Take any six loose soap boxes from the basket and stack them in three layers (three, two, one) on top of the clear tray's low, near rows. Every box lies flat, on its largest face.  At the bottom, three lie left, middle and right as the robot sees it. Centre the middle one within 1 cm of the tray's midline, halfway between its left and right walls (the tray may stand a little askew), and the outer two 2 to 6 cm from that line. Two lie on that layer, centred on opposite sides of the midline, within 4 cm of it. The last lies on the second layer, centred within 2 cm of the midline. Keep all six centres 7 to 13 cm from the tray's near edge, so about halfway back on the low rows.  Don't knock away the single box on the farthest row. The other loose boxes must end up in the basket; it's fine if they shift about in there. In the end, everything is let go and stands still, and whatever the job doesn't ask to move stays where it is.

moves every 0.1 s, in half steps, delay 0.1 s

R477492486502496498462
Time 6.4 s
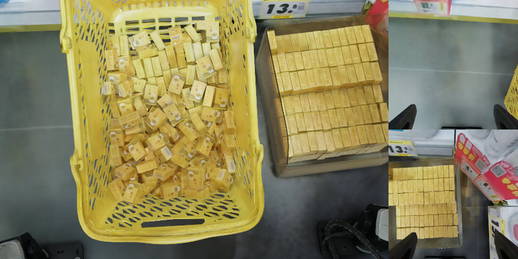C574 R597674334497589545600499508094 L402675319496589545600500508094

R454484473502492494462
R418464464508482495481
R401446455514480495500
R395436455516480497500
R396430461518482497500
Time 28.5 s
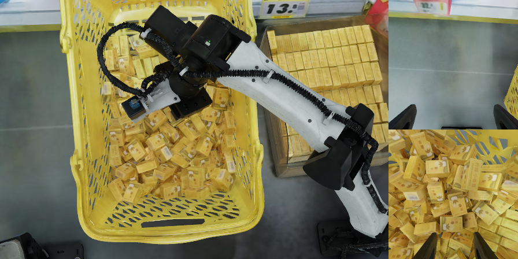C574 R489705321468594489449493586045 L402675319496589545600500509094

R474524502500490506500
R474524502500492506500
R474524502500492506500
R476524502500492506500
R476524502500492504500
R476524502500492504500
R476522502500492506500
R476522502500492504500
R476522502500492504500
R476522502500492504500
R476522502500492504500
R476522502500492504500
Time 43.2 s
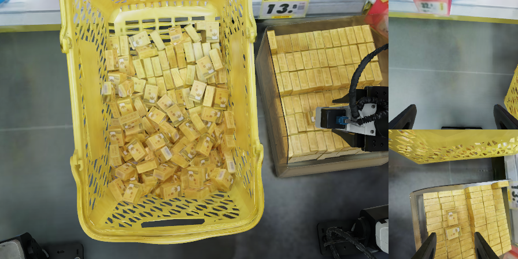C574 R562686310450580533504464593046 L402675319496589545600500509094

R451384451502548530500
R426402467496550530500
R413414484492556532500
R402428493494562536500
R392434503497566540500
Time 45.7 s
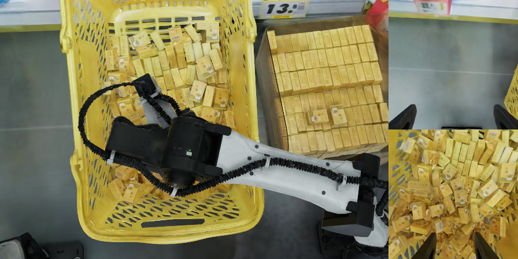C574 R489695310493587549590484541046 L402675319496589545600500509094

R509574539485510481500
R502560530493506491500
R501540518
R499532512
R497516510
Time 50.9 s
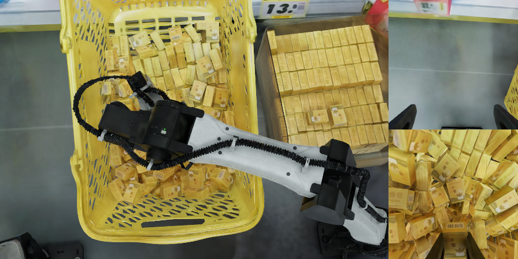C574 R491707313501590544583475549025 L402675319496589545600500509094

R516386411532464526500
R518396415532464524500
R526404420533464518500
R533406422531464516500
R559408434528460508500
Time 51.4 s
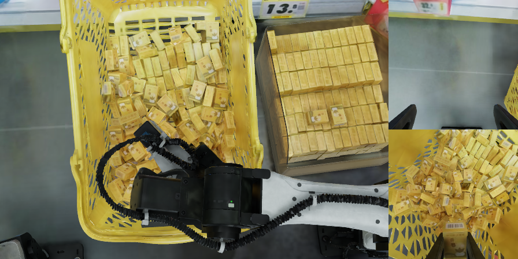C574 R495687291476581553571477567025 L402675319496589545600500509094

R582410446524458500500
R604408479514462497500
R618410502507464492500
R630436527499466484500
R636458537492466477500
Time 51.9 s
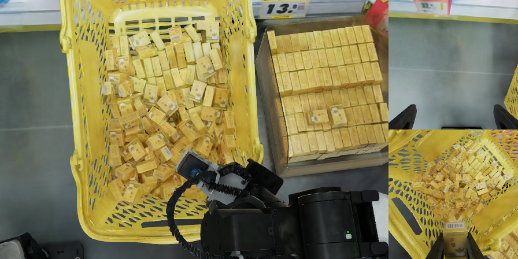C574 R511668283459575551553474581025 L402675319496589545600500509094

R631478543486466475500
R624490541482462475500
R614518536478458474500
R606538529478454476500
R593560524479448479500
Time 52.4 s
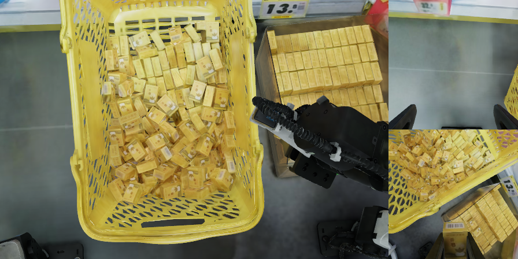C574 R538664299466585541543475587025 L402675319496589545600500509094

R579574521483446481500
R567584521485444485500
R562586524487444487500
R560586530489446489500
R557582540491446491500
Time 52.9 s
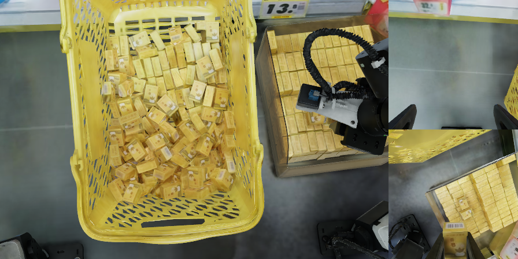C574 R561680308477594524525482595025 L402675319496589545600500509094

R557582548491448491500
R558584556489450489500
R554590556487454491500
R553590552487458491500
R539588541490464495500
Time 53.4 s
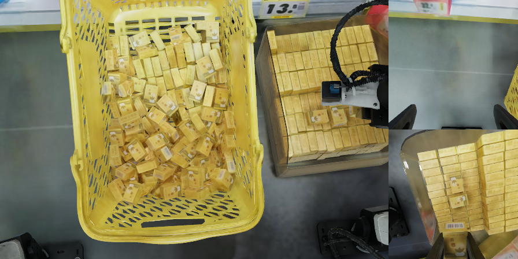C574 R578697318484598509503491600025 L402675319496589545600500509094

R530584532492470495500
R517572519496478498500
R509562513498486498500
R504542506498490500500
R502526504
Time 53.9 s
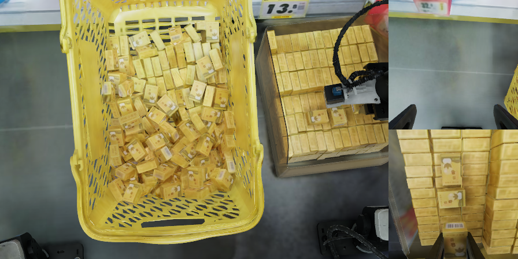C574 R583710323486599504489495599025 L402675319496589545600500509094

R500516500
R500516496
R500516494494500502500
R499516492494500502500
R499516492492500501500
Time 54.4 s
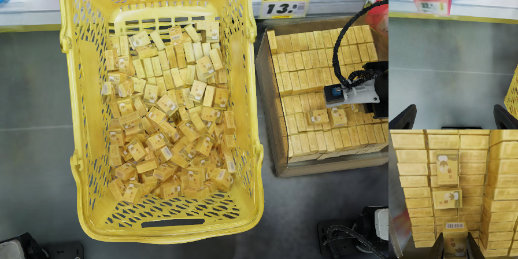C574 R583711325486599506488493599025 L402675319496589545600500509094

R499516490492500501500
R499516488492500501500
R499514490492500501500
R499514490492500501500
R499514490492500501500
R499516490492500501500
R497526488492498501500
R495534488494496504500
R495546486494496504500
R495550490
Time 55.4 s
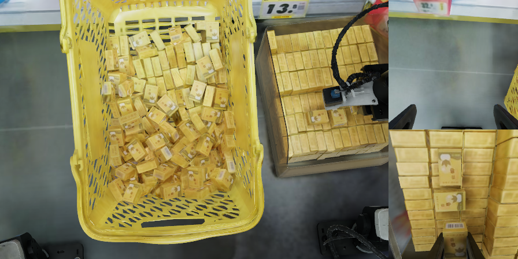C574 R583714324486599503487495599025 L402675319496589545600500509094

R495544492
R496536494498500504500
R496522496
R494512498
R494510496500500504523
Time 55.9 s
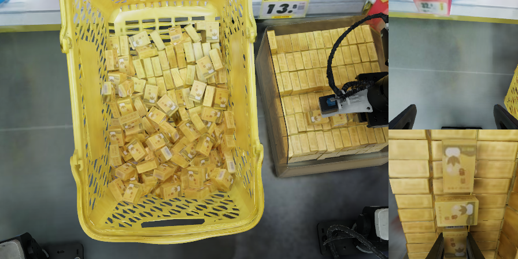C574 R584720322486599502486496599025 L402675319496589545600500509094

R494510496500500504523
R496504498500500502513
R496498502502500502500
R496498500
R496498500
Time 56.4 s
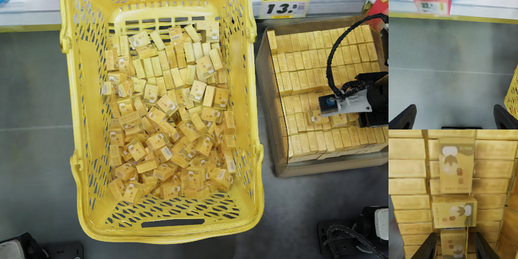C574 R584721323486599503486495599047 L402675319496589545600500509094

R496498498
R496498498
R496498498
R496498498
R496498498
R496498498
R496498498
R496498498
R496498498
R496498498
R496498498
R491466485496500504500
R486434473492502505500
R472394466493506510500
R459372459495508516500
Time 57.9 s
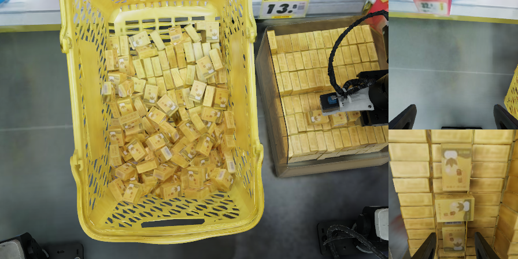C574 R583716323485599503486495599047 L402675319496589545600500509094

R442374444497514518500
R433384431495520520500
R423394425494524522500
R423398431498528522500
R424404439501534520500
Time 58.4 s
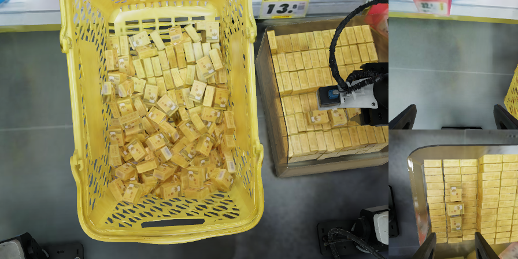C574 R571692317475596511491486599047 L402675319496589545600500509094

R430408445503538518500
R425414453503540518500
R421418460501540518500
R418420468501542518500
R418420474503546518500
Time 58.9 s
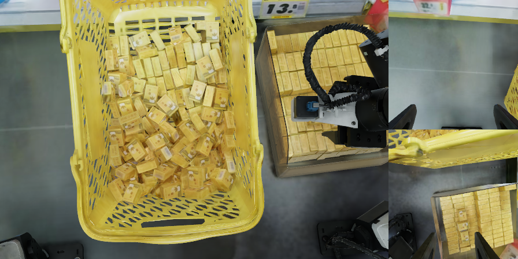C574 R552673305463591519503481598047 L402675319496589545600500509094

R409428484503548516500
R400436491503548516500
R381448506507552519500
R367456517508552523500
R360482524509554521500
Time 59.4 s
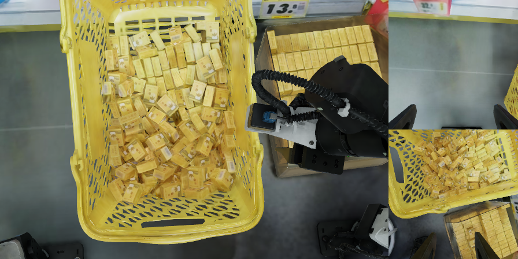C574 R530660295456586525518481597047 L402675319496589545600500509094

R355498532509554521500
R359522540507552519500
R359534544505550518500
R372550555503550516500
R377558564503550514500
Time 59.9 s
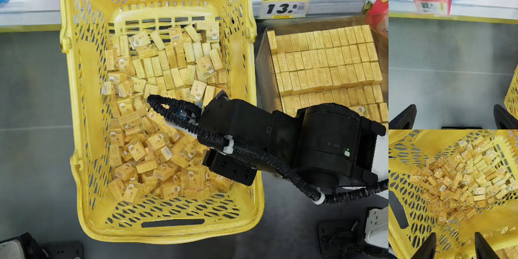C574 R505667297461586533539483591047 L402675319496589545600500509094

R399574573499552512500
R412586580497552510500
R438594592496552506500
R459602605496554502500
R473610606496550500500
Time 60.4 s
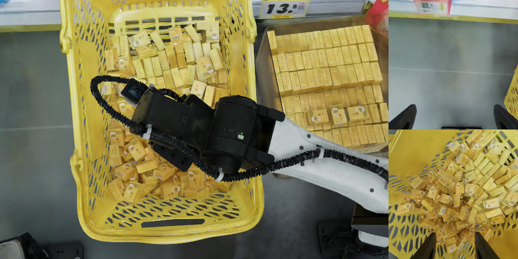C574 R491684307471589535560488579047 L402675319496589545600500509094

R479614599496544498500
R476602583500534500500
R471592570502526502500
R474578552504518502500
R477568543504512500500
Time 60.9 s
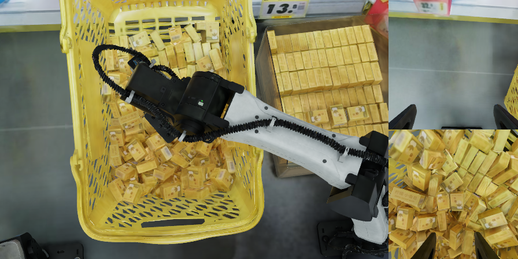C574 R489703321482592535575490565047 L402675319496589545600500509094

R482548533506508500500
R484534527506508502500
R488528523506506500500
R491524521504506500500
R491520519504506500500
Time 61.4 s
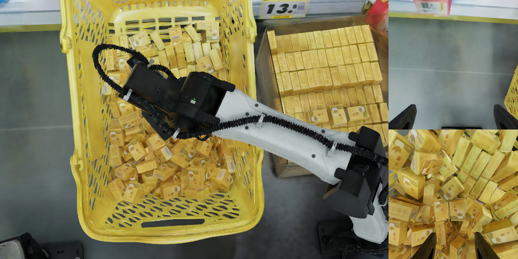C574 R488707323482592535576490564047 L402675319496589545600500509094

R493522520504506500500
R493522520504506498500
R493522520504506498500
R493520518504506498500
R493522518504506498500
R493522518504506498500
R493522518504506498500
R493520518504506498500
R493520518504506498500
R493518518504506498500
R495514518504506500500
R495512518504506500500
R495512518504506500500
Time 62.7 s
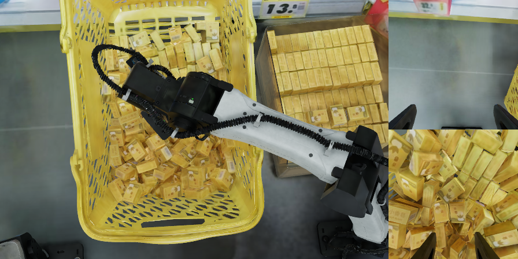C574 R488708323483592535576490564047 L402675319496589545600500509094

R495512516504506500500
R495512516504506500500
R495512514504506500500
R495514514504506500500
R495514514504506500500
R495514514504506500500
R495514514504506498500
R497514514504506498500
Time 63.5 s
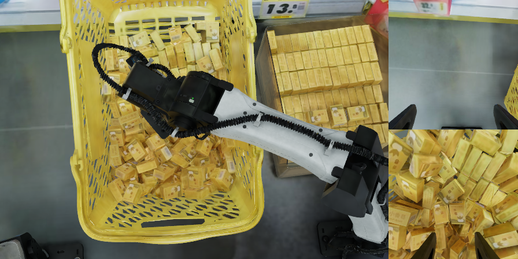C574 R487708324482592536576490564047 L402675319496589545600500509094

R497514514504506498500
R497514514504506498500
R493524520504512504500
R486534525501518510500
R486546531503518512500
R484550535505516514500
R482550535507510513500
R478542533509504513500
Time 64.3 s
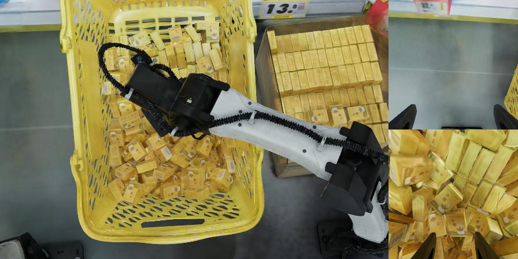C574 R487715327481591536581493558047 L402675319496589545600500509094

R478532529509502513500
R484530525507502509500
R487518519506502506500
R493512516
R497510512
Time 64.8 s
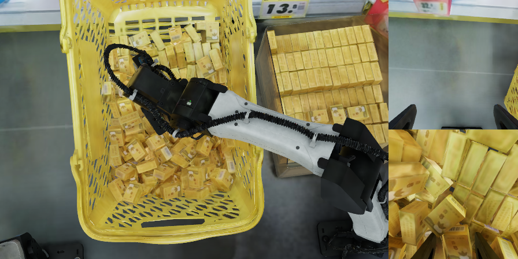C574 R485720330477589539582496557047 L402675319496589545600500509094

R499512510
R500506506
R502500504
hold
hold
R502502504
R502502504
hold
hold
hold
R502502504
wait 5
R502500502502500500495
R500498502502500500495
R500498502500500500492
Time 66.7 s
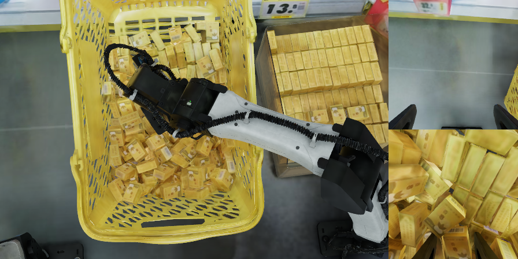C574 R485720330477589540582495557044 L402675319496589545600500509094

R498496500500500500492
R498496500500500500492
R500498500500500500492
R500498498498500500492
R498498498498500500492
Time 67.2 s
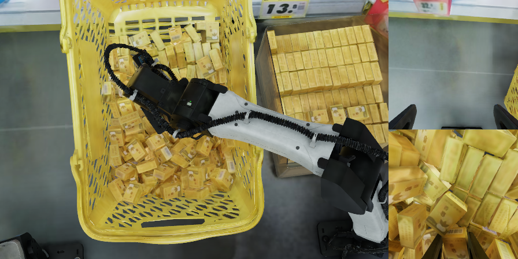C574 R485720330477588541582495556030 L402675319496589545600500509094

R500498498498500500492
R500498498498500500495
R500498498498500500495
R500498498498500500506
hold
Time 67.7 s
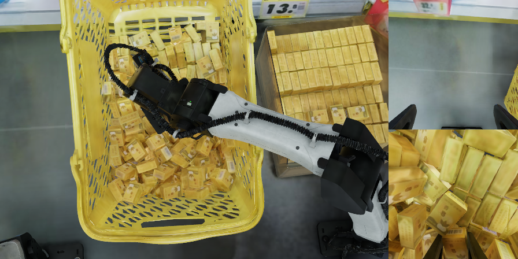C574 R485720330477588541582495556029 L402675319496589545600500509094

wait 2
R507484490500502496500
R513472485500502494500
R516444471500500494500
R519418461
R520388439502488496500
R520364419506478498506
R518344407510472503500
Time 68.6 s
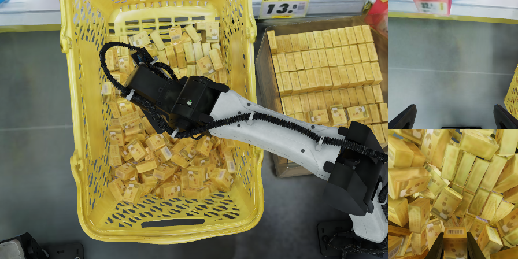C574 R486714327480589541582492557026 L402675319496589545600500509094

R516330411514468507500
R526330416514466507500
R536342418514464505500
R554352418510460503500
R564360414508456503500
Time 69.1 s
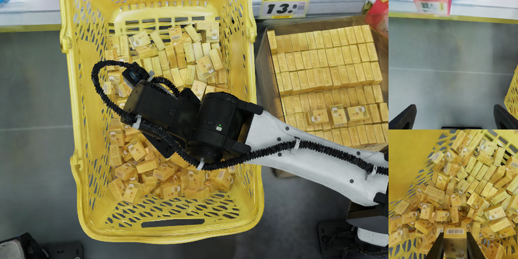C574 R487688312469586541571492570026 L402675319496589545600500509094

R589366426506458502500
R607372437504460502500
R626396447500462500500
R636418451496462496500
R643440464496464496500
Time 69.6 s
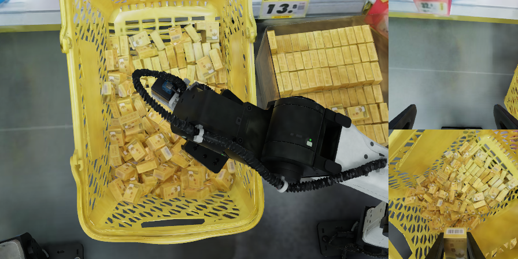C574 R503666302461584538556489582026 L402675319496589545600500509094

R644458472494464496500
R640486480492464495500
R633502485492462495500
R623526488492460495500
R609540491492458497500
